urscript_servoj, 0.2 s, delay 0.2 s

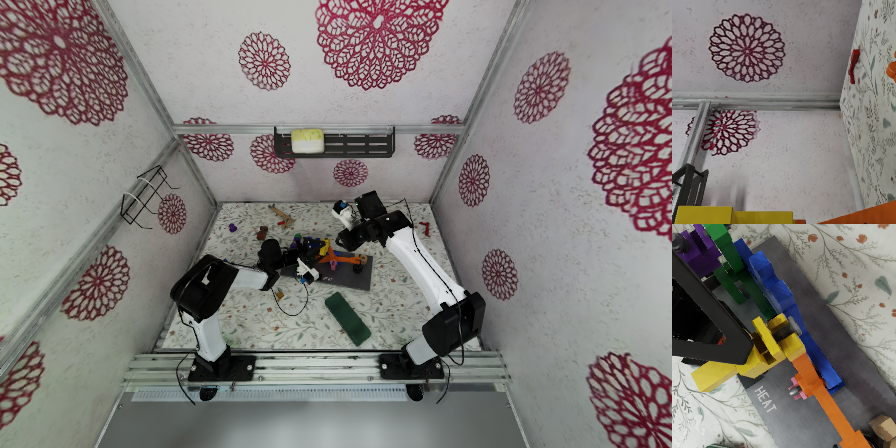R joints 25 89 92 -58 -20 -12, 330 -87 267, 35 52 -78, 71 -69 -13, 37. L joints -28 108 45 64 43 90, 349 -16 177, 30 -95 0, 0 0 -100, 61. Camera -118 -61 887, 64 -1 -77, -1 -100 0
servoj([0.4287, 1.5540, 1.5990, -1.0140, -0.3453, -0.2137]) # right
rq_move(146) # right
servoj([-0.4804, 1.8880, 0.7905, 1.1229, 0.7559, 1.5676]) # left
rq_move(74) # left

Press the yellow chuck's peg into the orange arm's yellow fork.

rq_move(147) # right
servoj([-0.4796, 1.9163, 0.7668, 1.0324, 0.7584, 1.5520]) # left
rq_move(197) # left
